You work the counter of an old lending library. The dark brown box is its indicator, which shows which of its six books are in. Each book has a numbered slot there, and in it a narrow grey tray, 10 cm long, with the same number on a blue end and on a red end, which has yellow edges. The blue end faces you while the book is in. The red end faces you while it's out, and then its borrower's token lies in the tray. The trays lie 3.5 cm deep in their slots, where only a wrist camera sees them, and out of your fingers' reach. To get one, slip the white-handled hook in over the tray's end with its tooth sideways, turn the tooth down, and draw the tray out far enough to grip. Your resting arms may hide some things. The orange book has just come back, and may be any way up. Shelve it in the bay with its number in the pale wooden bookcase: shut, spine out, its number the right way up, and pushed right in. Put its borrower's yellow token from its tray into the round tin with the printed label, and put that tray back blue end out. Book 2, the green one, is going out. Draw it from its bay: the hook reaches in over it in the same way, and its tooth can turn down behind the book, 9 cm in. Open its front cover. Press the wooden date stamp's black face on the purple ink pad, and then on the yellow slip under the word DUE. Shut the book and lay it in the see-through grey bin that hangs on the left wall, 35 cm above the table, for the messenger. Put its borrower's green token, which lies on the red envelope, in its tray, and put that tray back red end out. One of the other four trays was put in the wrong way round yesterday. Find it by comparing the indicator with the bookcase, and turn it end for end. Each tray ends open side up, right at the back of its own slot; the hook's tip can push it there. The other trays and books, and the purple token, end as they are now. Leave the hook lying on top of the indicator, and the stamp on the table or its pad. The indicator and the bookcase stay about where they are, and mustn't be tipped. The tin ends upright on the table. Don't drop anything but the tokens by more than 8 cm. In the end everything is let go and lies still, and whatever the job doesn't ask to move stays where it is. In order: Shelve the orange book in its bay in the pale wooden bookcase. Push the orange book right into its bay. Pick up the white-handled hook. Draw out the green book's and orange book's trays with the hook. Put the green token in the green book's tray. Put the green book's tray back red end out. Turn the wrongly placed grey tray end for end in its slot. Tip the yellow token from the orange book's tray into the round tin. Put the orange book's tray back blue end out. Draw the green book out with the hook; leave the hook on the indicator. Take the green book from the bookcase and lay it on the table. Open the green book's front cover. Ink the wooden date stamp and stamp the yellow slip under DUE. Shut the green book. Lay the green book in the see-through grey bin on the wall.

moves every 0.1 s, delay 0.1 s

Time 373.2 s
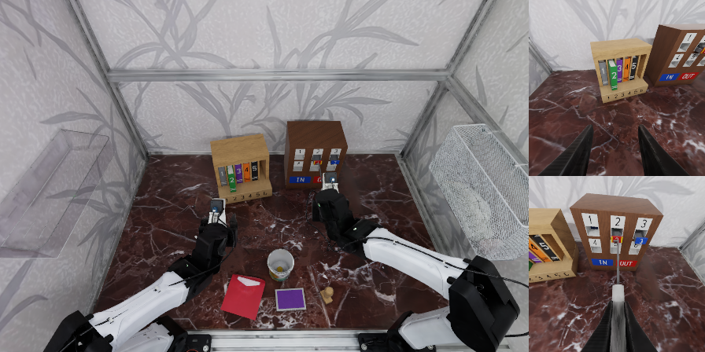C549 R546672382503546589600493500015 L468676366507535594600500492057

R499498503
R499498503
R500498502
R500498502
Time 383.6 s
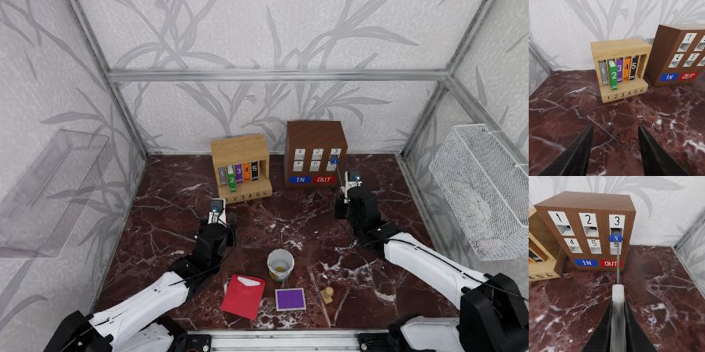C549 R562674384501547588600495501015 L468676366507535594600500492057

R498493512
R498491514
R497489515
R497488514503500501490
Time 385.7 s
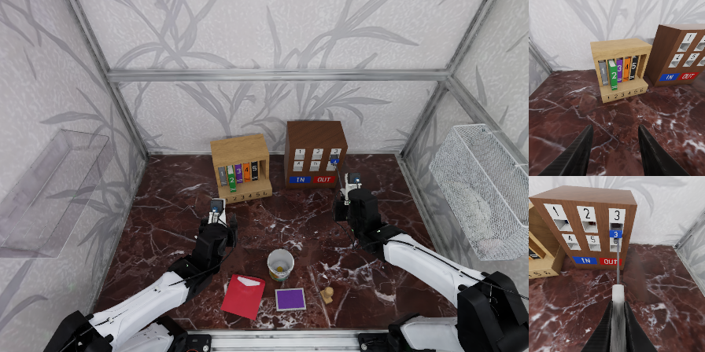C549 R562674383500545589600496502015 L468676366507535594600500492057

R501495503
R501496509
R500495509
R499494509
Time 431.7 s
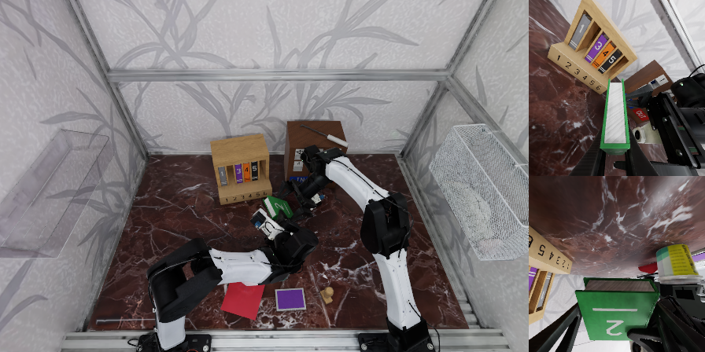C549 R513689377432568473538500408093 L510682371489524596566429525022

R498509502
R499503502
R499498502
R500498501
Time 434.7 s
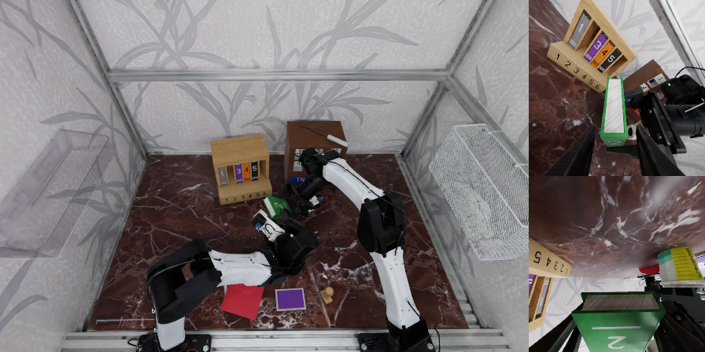C549 R513692377432567471538499408080 L511681369491524597566429524052

L499494468
L495496472499497502500
R507500500502499499490 L492500484499496503500
R514500501505498498490 L492501492499496503500
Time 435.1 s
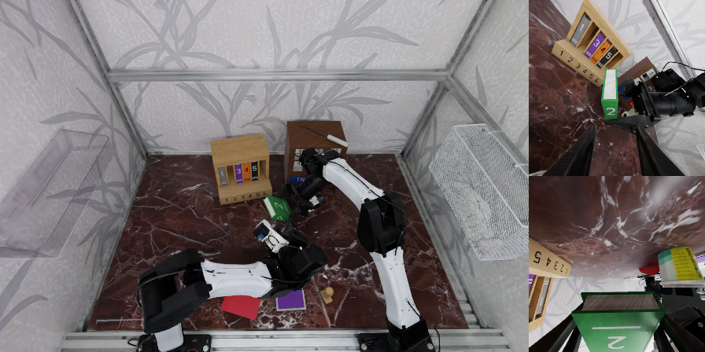C549 R513692377432567471538499408080 L513679359493524597566428522052

R528500501509495495490 L493500498501499502460
R541499502513492493490 L494498500501502502460
R538494502514492494490 L495498500502502502467
R541487499516490493490 L494498501502507504488
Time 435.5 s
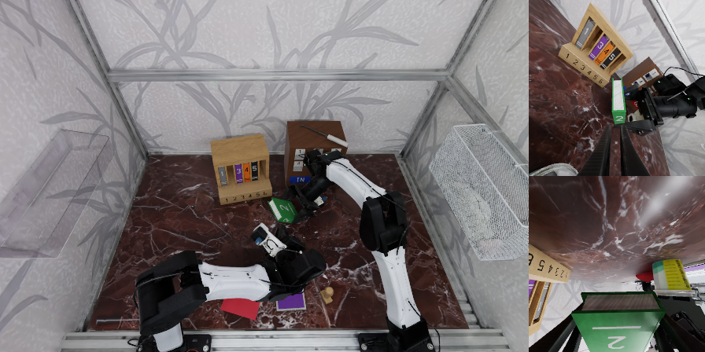C549 R521695379436572472542502409080 L510679357493523597568430522003

R543484496517488493490 L494500502503511506500
R541484495516488492490 L494501501502513506500
R544486492515486491490 L497497504503515506500
R548487492515485490490 L499495505504518505500
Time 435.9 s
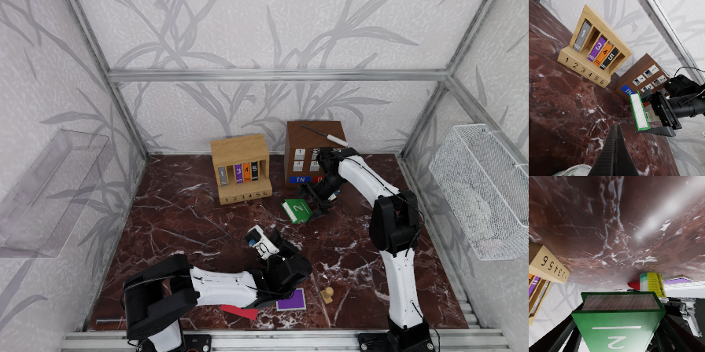C549 R530694379442578476550510414080 L507681355500522598574434515000

R546489490513486491490 L499496504504517506500
R548488488513484490490 L499496503504519506500
R548487486512483490490 L501494503505520506500
R543487486511483490490 L500495502504519506500
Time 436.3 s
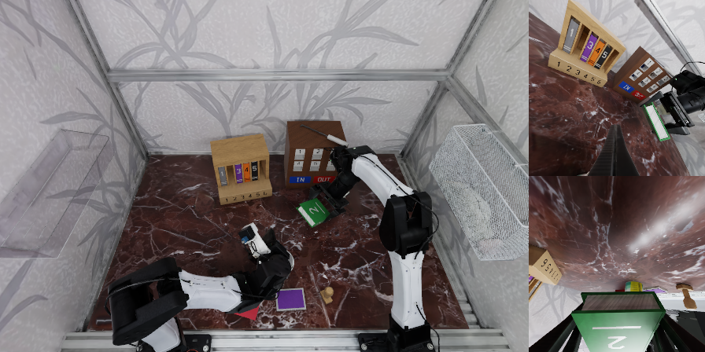C549 R544693378451584478560515422080 L503682356512520597580440502000

R535492485511481489490 L500496501505521507500
R527498485511479487490 L500496500506524508500
R509507487511477486490 L497498499506527509500
R493514492512476485490 L498497498507529510500
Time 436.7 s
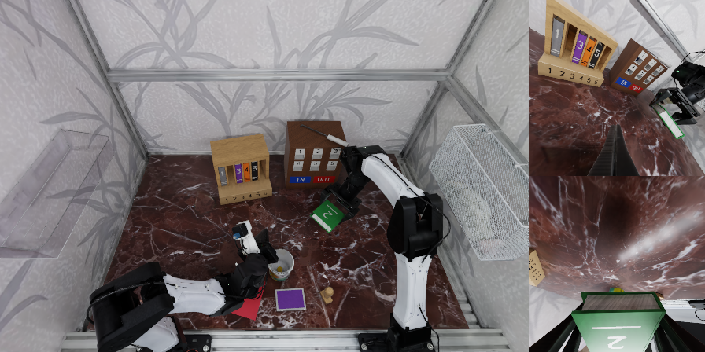C549 R553693375462590479573514433080 L499683356527519594584447487000

R479518496514476486490 L500496497507530510500
R473521500515476486490 L502497495507531510500
R474522503516478486490 L502499494507532511500
R475523505517479486490 L503500492507533511500
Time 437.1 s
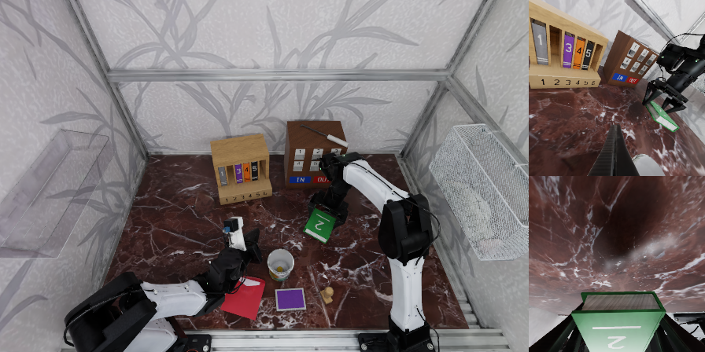C549 R543700372481596481590510457080 L492683357547519586583457464000

R476527504516481487490 L505501494507533511500
R476529504515482487490 L508504494506534512500
R482531505513486489490 L510506497505534513500
R488532507512489491490 L512505500505535513500
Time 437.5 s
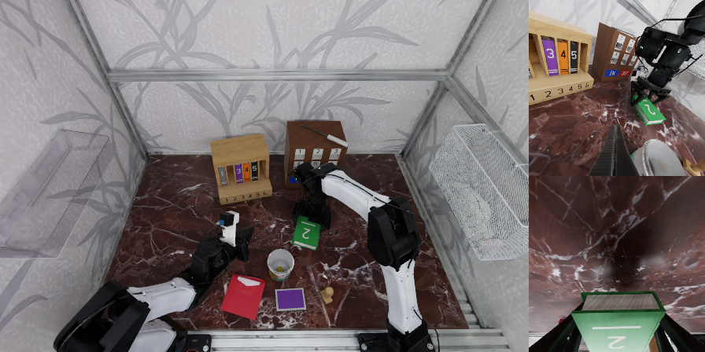C549 R534706370491599489597506475080 L489684359562521576577467446000

R497530508509494493490 L513503504506535512500
R502527509507496495490 L511504504506534512500
R504519510506498496490 L509506502505534511500
R505513508505499497490 L508507501505533511500
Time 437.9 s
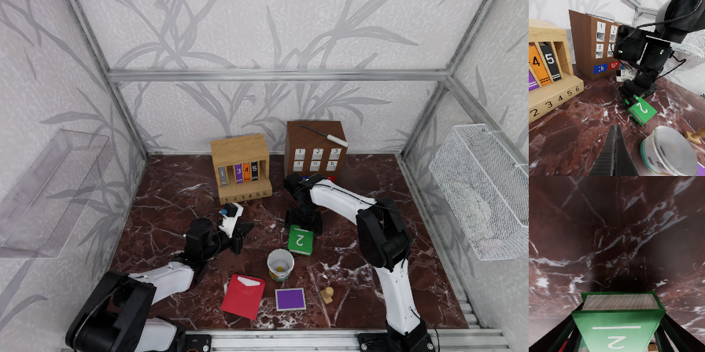C549 R531715370496600494598502482080 L490684363578528556562481424000

R505507506504499497490 L506508502504533511500
R505505505503499497490 L504509501503532511500
R505504503503499497490 L501510501502532510500
R505504503503499497490 L500512499501531510500
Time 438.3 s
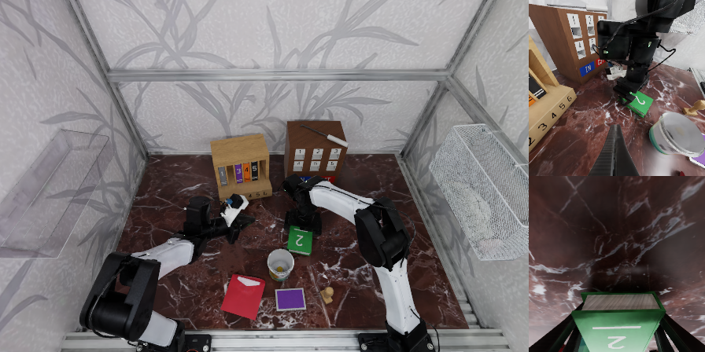C549 R530716371496600495598503482080 L491684368586534539544492410000

R506504503503499497490 L500512494499524506500
R506503503502499497490 L499512491498521505500
R506503503502499497490 L498511490497519504500
R506503502502499497490 L498508497498519504500
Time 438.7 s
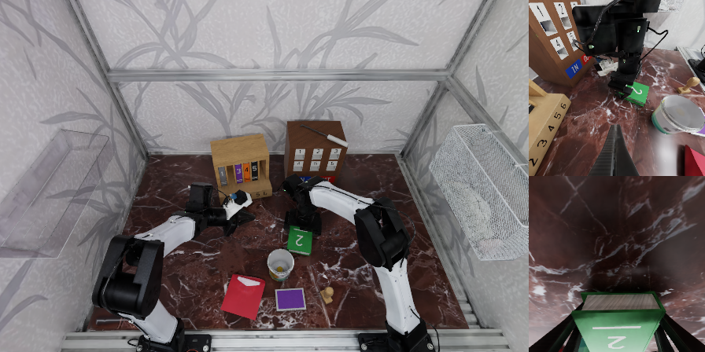C549 R530716371496600496598503482080 L490686370588543521524499403000

R506503502502499497490 L498506497498515502500
R505503502502499497490 L497506495497515501500
R505503502502499497490 L497506495496515501500
R505503502502499497490 L498504498496512500500
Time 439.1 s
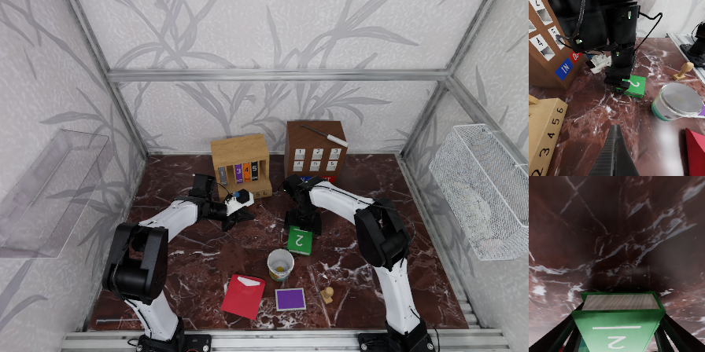C549 R530716371496600496598503482080 L490688372586550509509503400000

R506503502502499497490 L498503496496509498500
R506503502502499497490 L498503492495507497500
R505503502502499497490 L499502495495504496500
R504502501502499497490 L499500498495503496500
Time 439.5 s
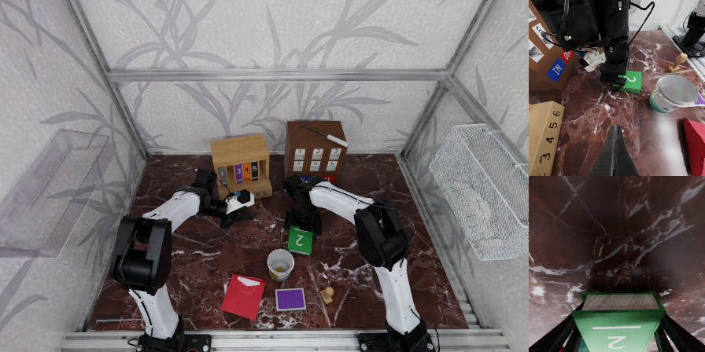C549 R531717372497600496598503482080 L489689371585552503501504400000

R504502501502499498490 L500499499495502495500
R505502502 L500499500495501495500
R505502502 L500499500495501495500
R504501502 L500500500495501495500
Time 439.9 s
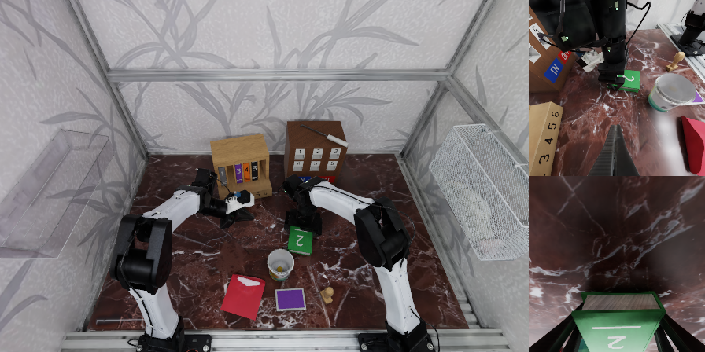C549 R531717371497600496598502482080 L489689371585552503500504400000

R503501501 L500500500494501495500
R503501501 L500499500495500495500
R503501501 L500499501495500495500
R503501502 L500499501495500495500
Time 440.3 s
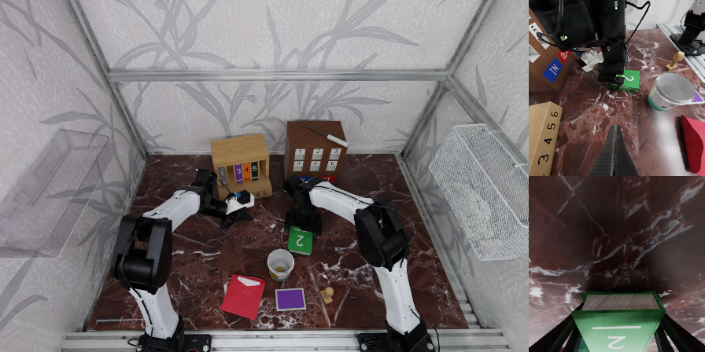C549 R531717371497600496598502483080 L489689370585553502500504400000

R504501502 L500499501495500495500
R503501502 L500499501495500495500
R503501501 L500499501495500495500
R503501501 L500499501495500495500
R503501502 L500499501495500495500
R503501501 L501498500496501496500
R503501501 L501498499498501497500
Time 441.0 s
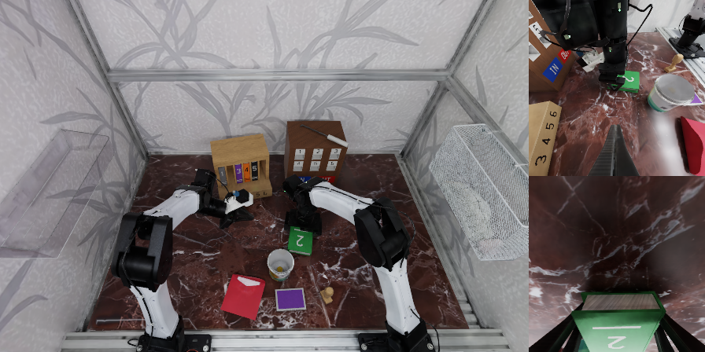C549 R531717371497600496598502483080 L489689371586550501501501400000

R503501502 L502498498
R503501501 L501499498
R503501501
R503501502
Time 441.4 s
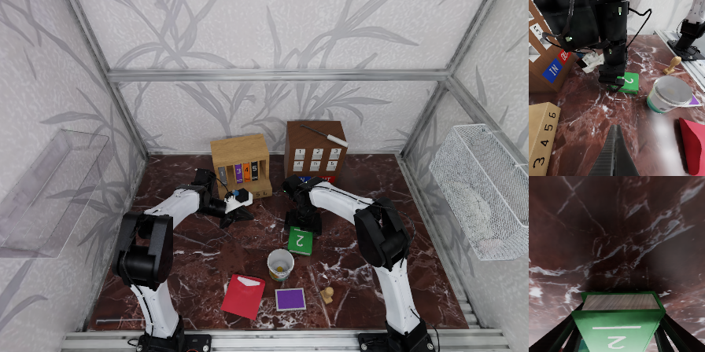C549 R531717371497600496598502483080 L489689371587549500500500400000

R503501501501500498514
R503501501501500498514
R503501502501500498513
R503501501
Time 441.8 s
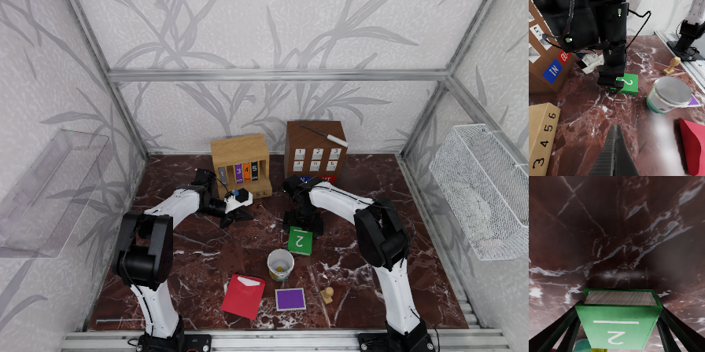C549 R531717372498600497598502483092 L489689371587549500500500400000

R502501501
R502501500
R502495500 L504494500
R502489500 L509488500499502500500
R502474500 L520472500500505500500
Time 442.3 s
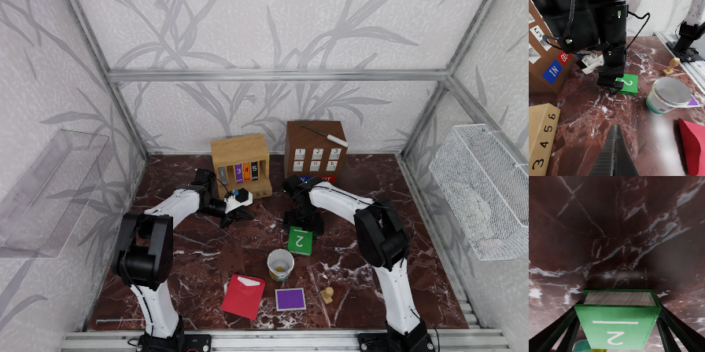C549 R531717371498600497598501483092 L489688371588548500500500400000

R502459501 L529458501501507499500
R501451503 L536468498501508499500
R502449501 L536486495498508499500
R504460497 L528516494496506500500
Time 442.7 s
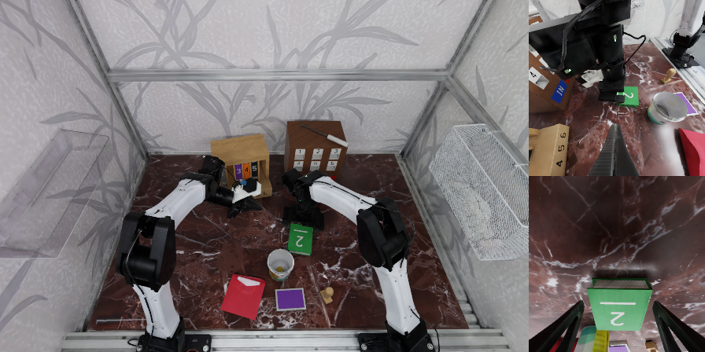C549 R530708373499600496598501483092 L499677372588546495492505400000

R505470496 L523533498496504500500
R505477496 L519538500499503500500
R505480494502498500460 L518540498500503499500
R504479492503496501460 L519540497502504499500
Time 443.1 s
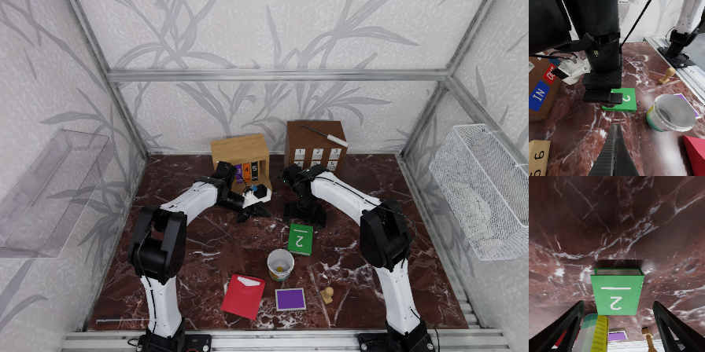C549 R531705371500600494599499483074 L504688371588547489488499401000

R504478490504494501469 L519540497503504498500
R507477480504490501490 L520541496503504499500
R509477472504486502495 L520541495503503499500
R508478471505485502500 L518533496503502499500
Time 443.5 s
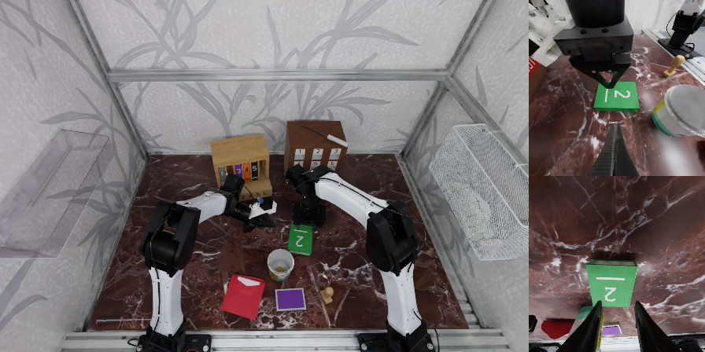C549 R534702367500600495599499488044 L508700369587546485484499401000

R505476470506482503500 L516527498503501501500
R505476469506481503500 L515522501502500502500
R506479471505482502500 L513519502502500502500
R506478469505481502500 L510517501501499503500
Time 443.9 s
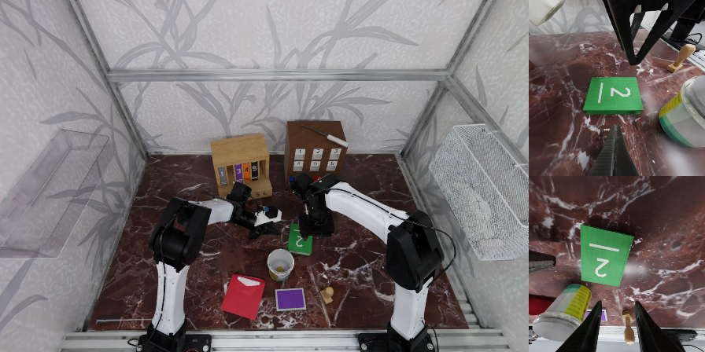C549 R537696354499600496600501507044 L513709367587545483482499402000

R507479467505480502500 L507514501501499504500
R508481469505482502500 L506511502502498504500
R508480467505481502500 L504509501502499504500
R509480466504480502500 L504509501501499503500
